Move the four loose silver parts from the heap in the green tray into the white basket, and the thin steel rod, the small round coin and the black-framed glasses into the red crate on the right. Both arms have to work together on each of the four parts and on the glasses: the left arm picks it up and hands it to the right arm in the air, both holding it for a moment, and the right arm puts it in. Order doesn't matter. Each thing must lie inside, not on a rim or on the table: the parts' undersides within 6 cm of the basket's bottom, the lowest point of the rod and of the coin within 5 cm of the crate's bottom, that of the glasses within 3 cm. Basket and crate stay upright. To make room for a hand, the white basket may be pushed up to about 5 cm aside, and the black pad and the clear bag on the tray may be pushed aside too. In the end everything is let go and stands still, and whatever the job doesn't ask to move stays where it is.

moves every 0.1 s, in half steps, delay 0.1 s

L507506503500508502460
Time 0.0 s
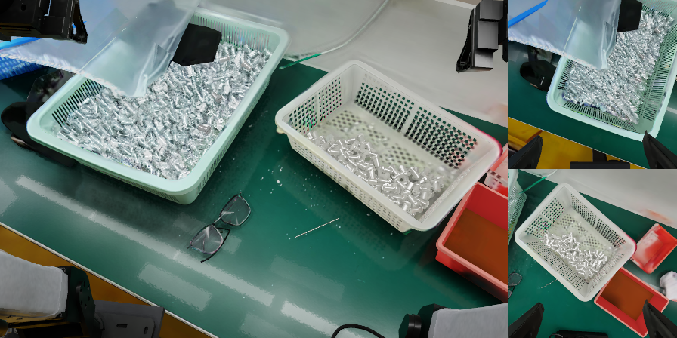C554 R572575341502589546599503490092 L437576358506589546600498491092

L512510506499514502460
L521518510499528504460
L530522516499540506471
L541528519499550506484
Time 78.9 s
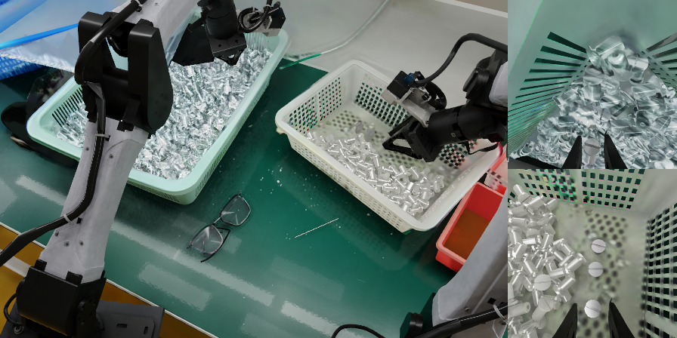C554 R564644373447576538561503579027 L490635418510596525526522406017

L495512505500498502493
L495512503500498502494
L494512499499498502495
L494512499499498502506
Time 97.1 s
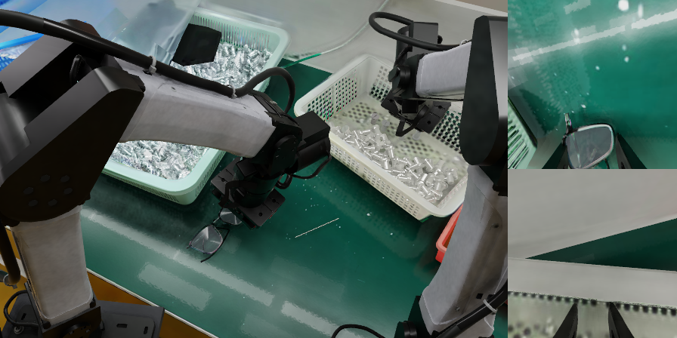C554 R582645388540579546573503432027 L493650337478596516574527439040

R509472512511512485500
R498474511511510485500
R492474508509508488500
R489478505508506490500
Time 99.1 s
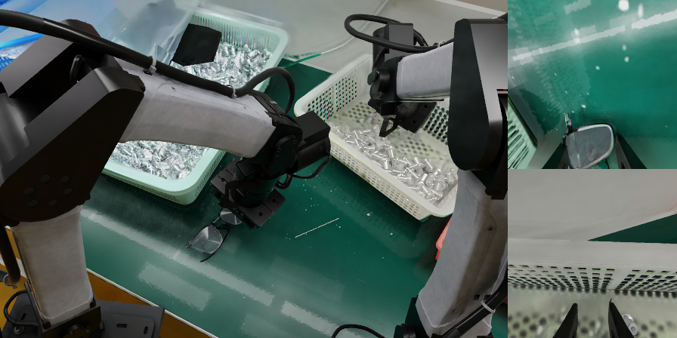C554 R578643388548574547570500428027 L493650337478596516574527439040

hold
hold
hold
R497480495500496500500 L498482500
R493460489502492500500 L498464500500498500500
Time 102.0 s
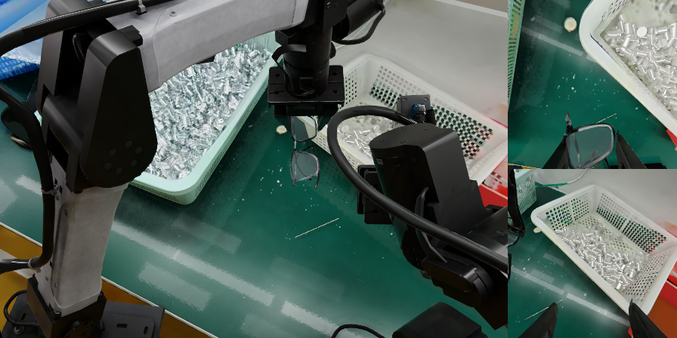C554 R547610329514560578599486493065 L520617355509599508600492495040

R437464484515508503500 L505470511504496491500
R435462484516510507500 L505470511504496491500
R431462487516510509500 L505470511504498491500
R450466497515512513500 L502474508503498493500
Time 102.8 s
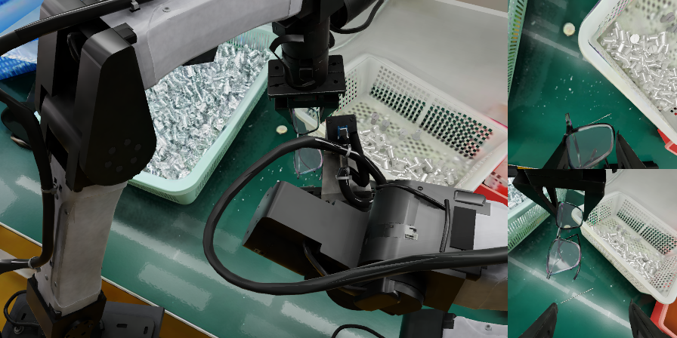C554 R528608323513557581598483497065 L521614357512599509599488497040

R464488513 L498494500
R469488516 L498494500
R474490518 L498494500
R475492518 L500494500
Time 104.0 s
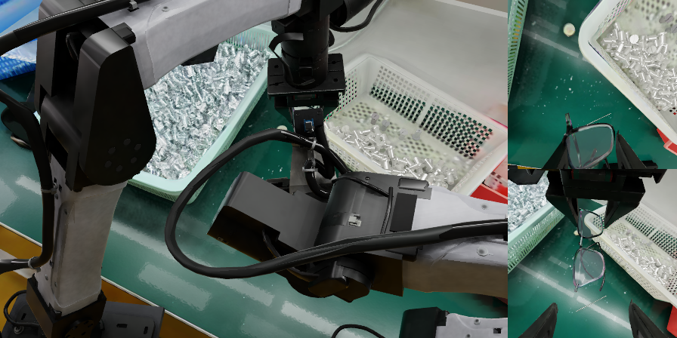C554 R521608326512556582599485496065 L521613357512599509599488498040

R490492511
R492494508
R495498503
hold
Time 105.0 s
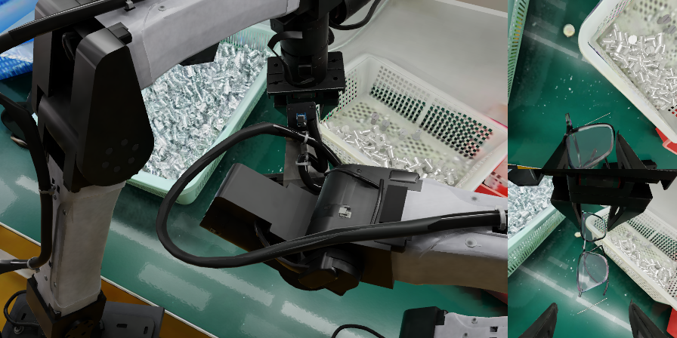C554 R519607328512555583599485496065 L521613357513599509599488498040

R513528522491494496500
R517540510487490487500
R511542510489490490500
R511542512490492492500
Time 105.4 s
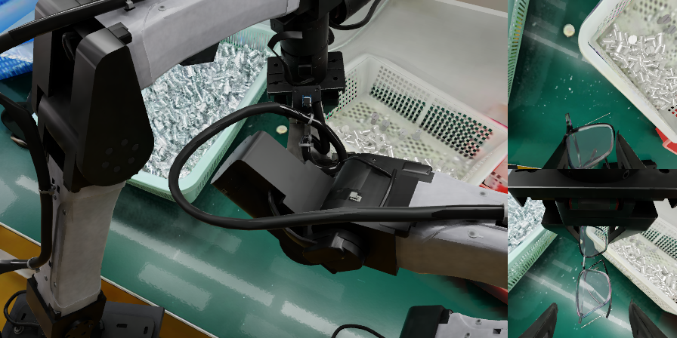C554 R520608334511555583599489495065 L521613357513599509599488498040

R510540506489492490500
R509538502490492492500
R507538503490492492500
R509540502490494492500
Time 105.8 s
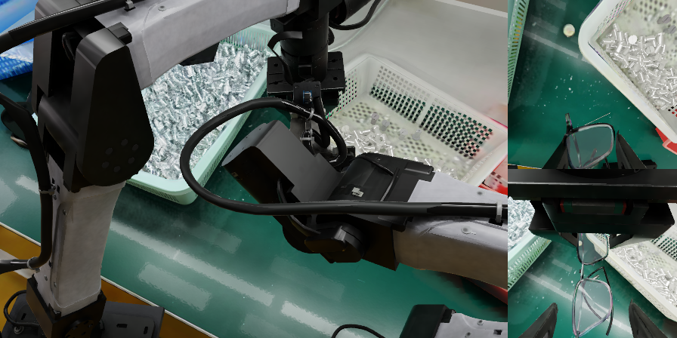C554 R520610337510556583599488496065 L521613357513599509599488498040

R507540503490494492500
R506540501490494494500
R505536497490494494495
R506532490492496494495
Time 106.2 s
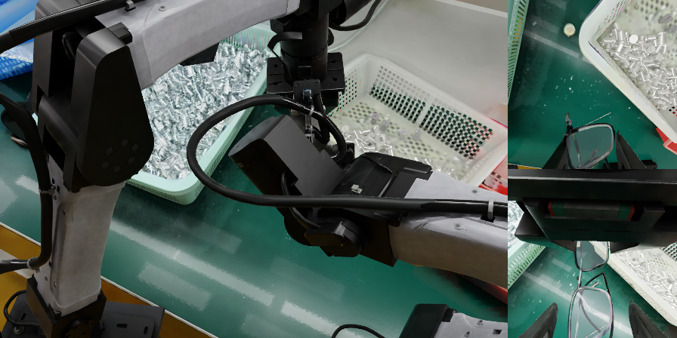C554 R521611340510556582599488497064 L521613357512599509599488498040

R504530489492496494492
R504530489493496496492
R504528489493496496492
R504528489493496496492
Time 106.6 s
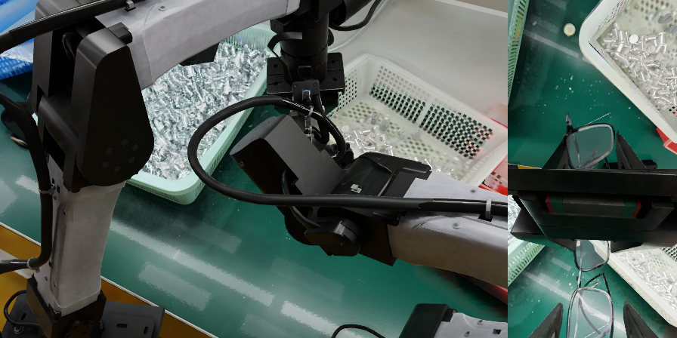C554 R521612340510557582599487497053 L521613357512599509599488498040

R502520491495498497492
R501512494496498499492
R501506498498498500492
R501504498498500499492
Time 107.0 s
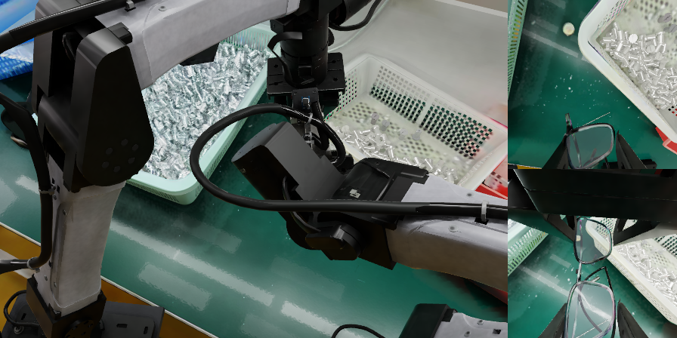C554 R521614339509558581599486499042 L521613356513599508599487498040

R501504498500500498492
R501502498500500498495
R504502499500500498495
R504502499500500498506
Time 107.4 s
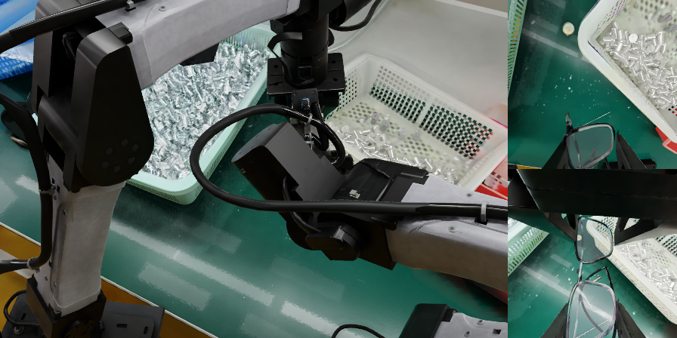C554 R521615339509558581599486499040 L521613356513599508599487498040

R504502499
hold
hold
hold
L499500502502500500522
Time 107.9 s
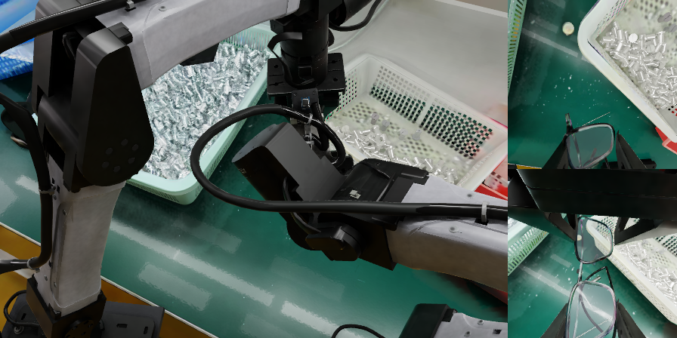C554 R521615339509558581599486499040 L521613356513599508599487498040

L499500502502500500522
R496496501 L500500502502500500512
R493490504
R495490505503502505500
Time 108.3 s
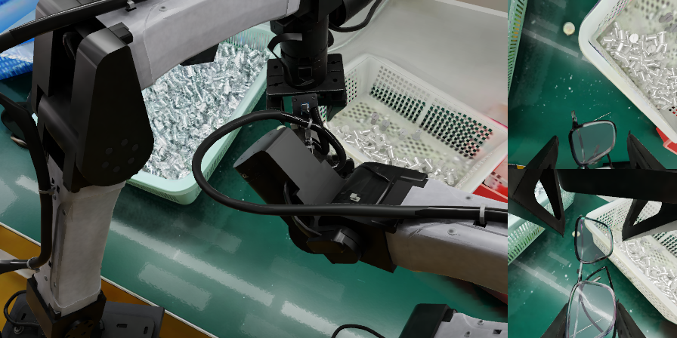C554 R522616338510559580599483500040 L521613356513599509599488498062

R495490505503502505500
R495490505
R495490503
R495490503 L495478497
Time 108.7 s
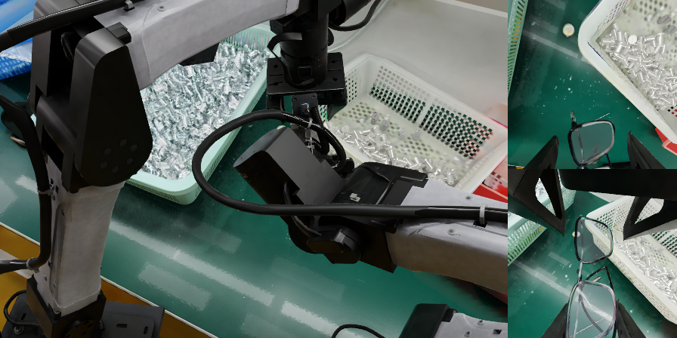C554 R522616338510559580599483500040 L521613357513599509599487498062

R497492503 L493456496
R514490507499500504500 L481432496504502499500
R531490509496498507500 L477414505509502496500
R532490507495496505500 L473428506509502496500
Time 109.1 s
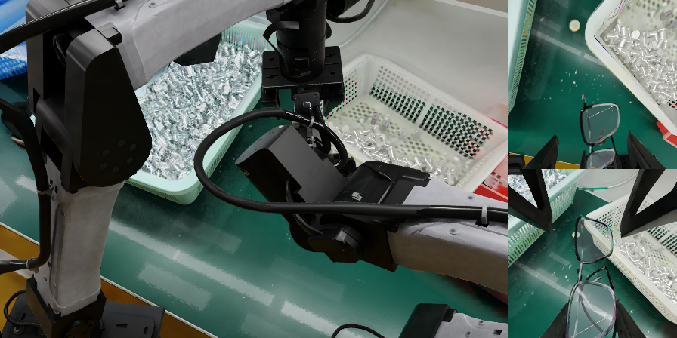C554 R523615339510559580599485498040 L518608354511599508599490498062

R544498504491490504500 L455442517514504497500
R558510503486486501500 L432456518516506498500
R570514502482482502500 L414468518515506503500
R567520499480476503500 L408478517516508507500
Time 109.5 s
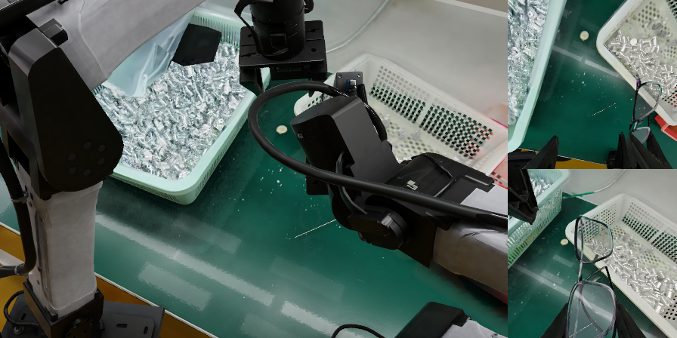C554 R534611342509560579600492495040 L510598356513598514599487496062

R562526494476472504500 L412484518514510509500
R555530491474466504500 L411488517514510509500
R522528489480466503500 L440492514510508506500
R516516490485464506500 L438492515510508506500
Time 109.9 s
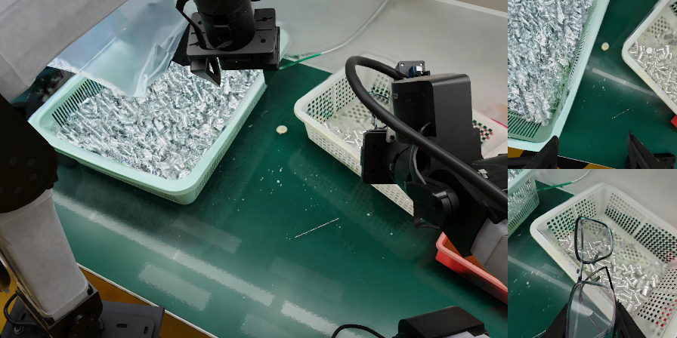C554 R551612343507567574600495495040 L496594357512597523599489493062

R529508491486468509500 L432492516512510507500
R552502492486472511500 L415490516512508509500
R520494499492470510500 L441490512510508506500
R516494496494466510500 L442490514510510506500
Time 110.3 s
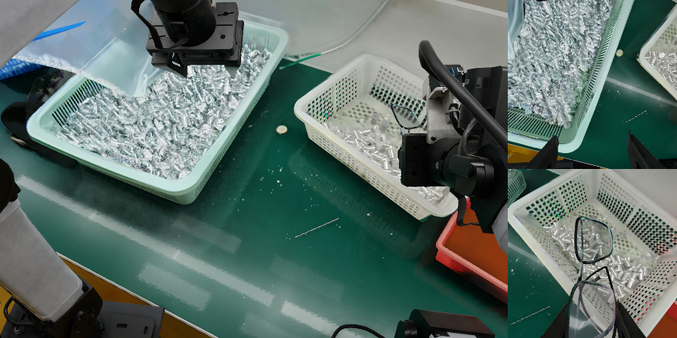C554 R562614341501574567600499499040 L485592359511595529599491491062

R529494491492468510500 L434494515510510508500
R551494490492472510500 L417492515510510508500
R526490498500472508500 L443492509508510506500
R525490492500470508500 L445492511508510506500
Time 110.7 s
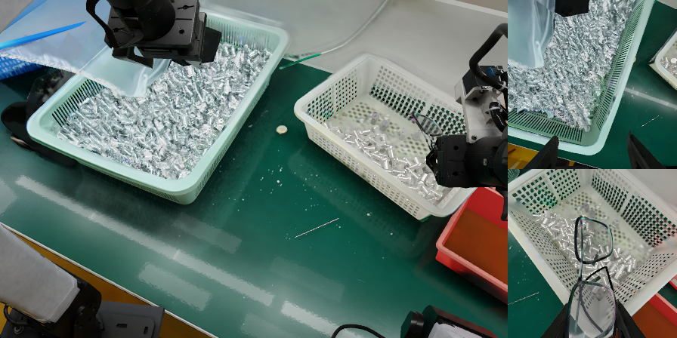C554 R571615339494579560600504504040 L473589361509593536599494488062

R535494482496470509500 L441496512510512506500
R551496480496474509500 L429494512509510504500
R549498474498472509500 L442492507507512504500
R548498466498470509500 L459494508505514503500
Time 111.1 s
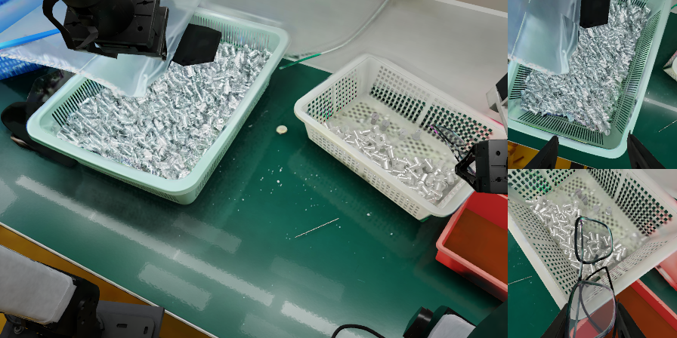C554 R581616335486583553599512509040 L462586362507590542599498487062

R544500467499472506500 L473502508502512501500
R540504462501472504500 L485506508498510500500
R538508452499474504500 L497508505498508499500
R537510448499474504500 L503508503497506497500
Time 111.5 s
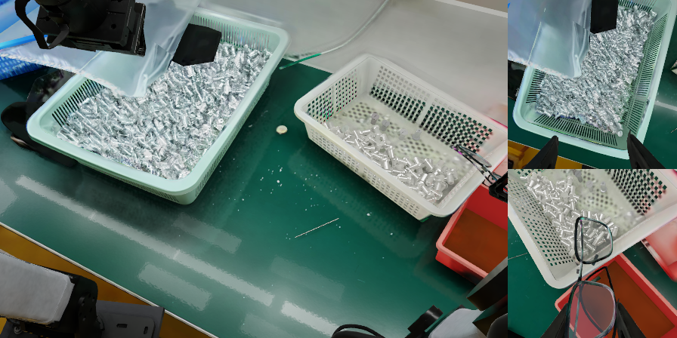C554 R590617326477586545597519514040 L456585363506589545599501484062

R534512453501476504500 L505508503497504497500
R527512457500478502500 L505506503
R522512462499480502500 L503506505
R517510467499484502500 L503506505
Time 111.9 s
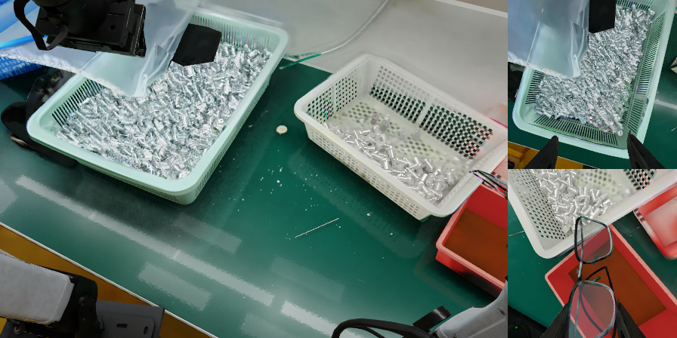C554 R596619318472587541596522519040 L456585363508589545598501482062

R514510472499486502500 L503506505
R506506480500488502500 L503506503
R503506485500490502500 L501506504
R503504485501492504500 L501506504
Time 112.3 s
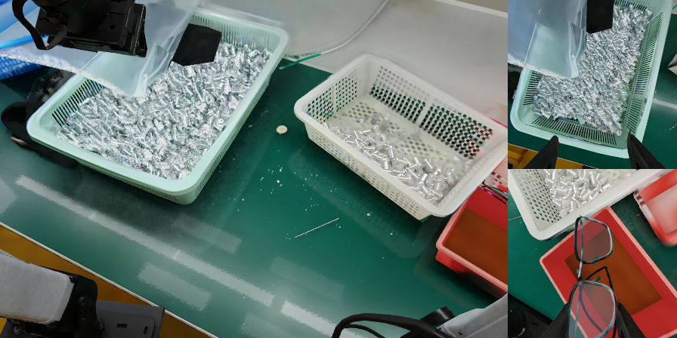C554 R599621313470588537595522523040 L457585363509589545598499482062

R503506485499494506500 L501504504
R503506485499494506500
R503506485499494506500
R501504487501494504500
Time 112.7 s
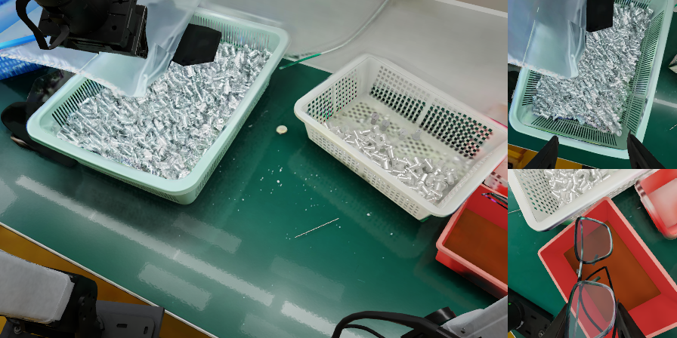C554 R601622311469588535594523524040 L457586363509590544598499482062

R498504492501494504500
R495502497501496504500
R496502499503496505500
R494502499503498505500
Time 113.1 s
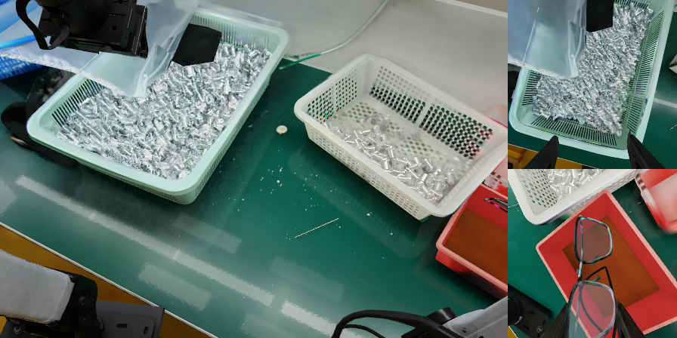C554 R602622310469589534594523525040 L457586363509590544598499482062

R494500499503498505500
R494500501503498505500
R497500503
R499498504
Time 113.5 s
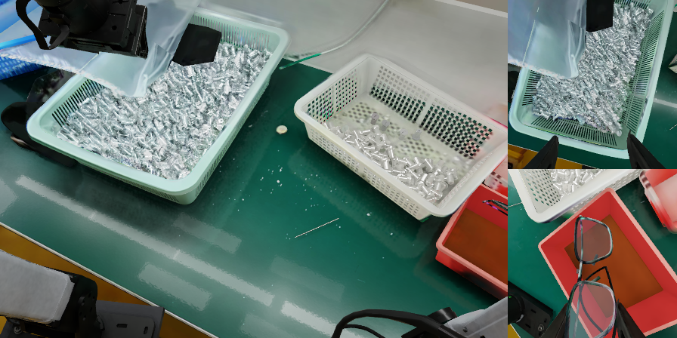C554 R601622309467588534593525526040 L457586363509590544598499482062

R499496504
R499496504
R499498504
hold
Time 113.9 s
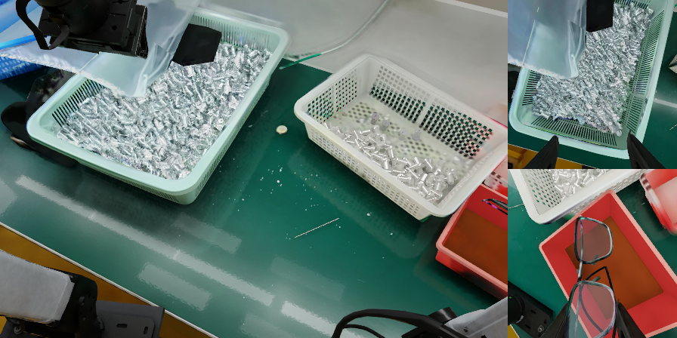C554 R601622309466588535593525527040 L457586363509590544598499482062

hold
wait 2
R498520499
R495538497
R488560493499502502500
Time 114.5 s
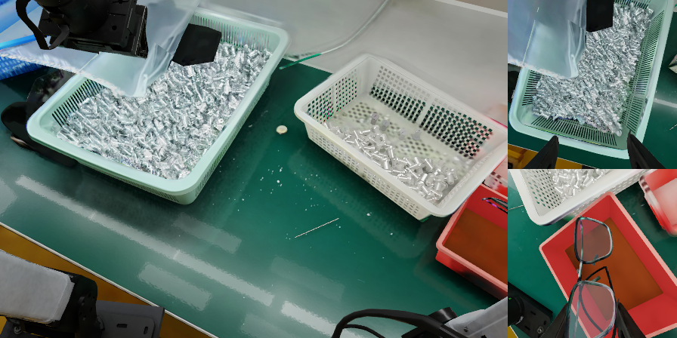C554 R601623310467588535593524527040 L457586363509590544598499482062

R481568488497504507500
R481564488497504507500
R481544490497504507500
R484538491497502507500
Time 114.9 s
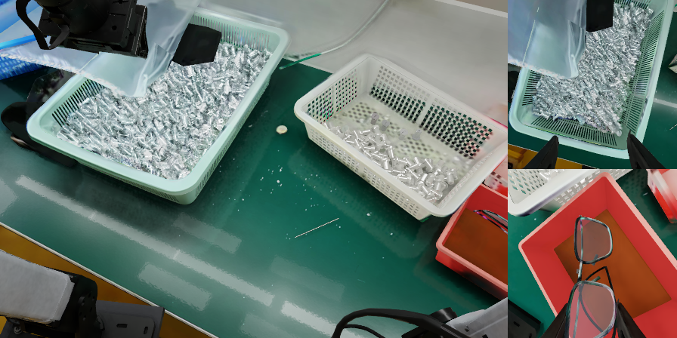C554 R601631309468588536594523526040 L457586363509590544598499482062

R486536495
R486538493497502505500
R484532493497502505500
R486528493497502505500
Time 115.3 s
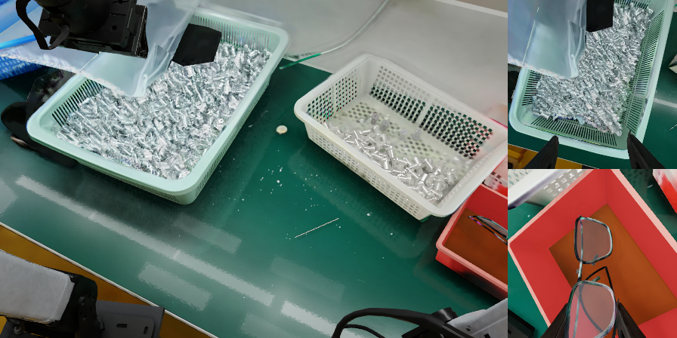C554 R601636309468588536594523526040 L457586363509590544598499482062

R486528495497502505500
R486530495497502507500
R484532493497502507500
R484528493497502507500
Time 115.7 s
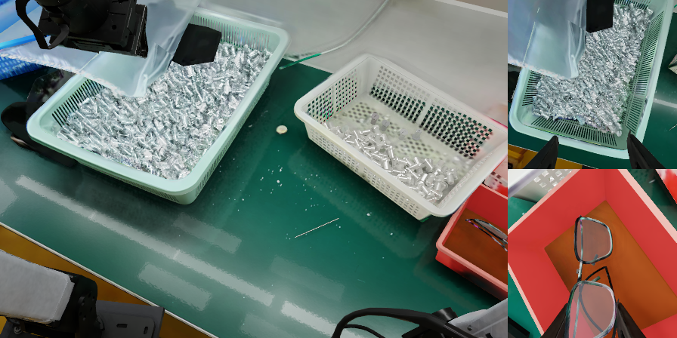C554 R601638309468588536594523526040 L457586363509589544598499482062

R484520493497502505500
R486514495
R486514495497502505516
R486512495497502505516
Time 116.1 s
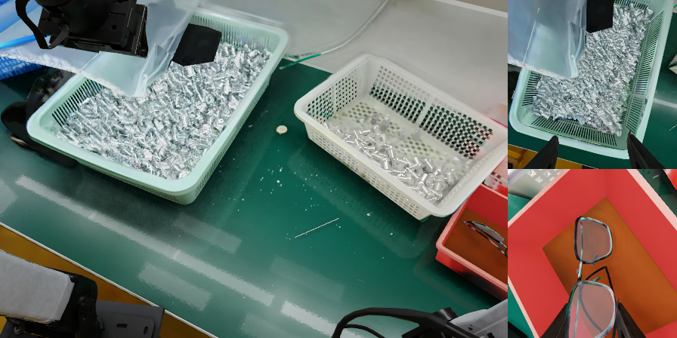C554 R601640309468588536594524526043 L457586363509589544598499482062

R486512495497502505509
R490510494
R495506497
R497504497
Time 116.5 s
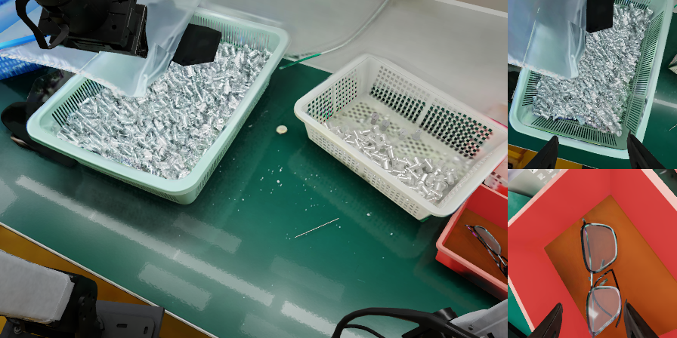C554 R599641308467587536593525526055 L457586363509589544598499482062

hold
hold
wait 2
R501478498
R501456498
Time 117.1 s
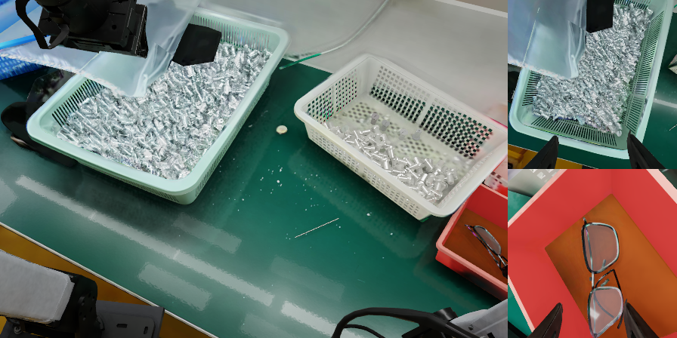C554 R599641308466587535593526525055 L457586363509589544598499482062

R506414501
R520380506504500489500
R518378523504508481470
R509394539502514481470
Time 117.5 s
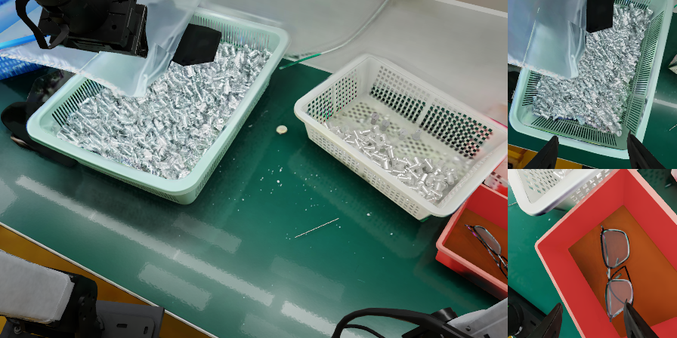C554 R597629308462586534592531524047 L457586363509589544598499482062

R487426558497526486486
R475450576495534489500
R473466568496536493500
R461474562493542497500
